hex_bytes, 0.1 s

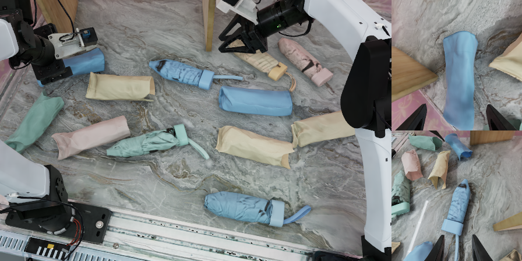R 69 582 538, -81 58 -1, 6 10 99, 32. L -306 623 523, 7 85 52, 34 47 -82, 69. Camera 706, 1 88 47, 100 -1 0

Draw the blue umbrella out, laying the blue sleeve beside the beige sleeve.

7F97FE808800800800A7A80B7F27D9800800800416
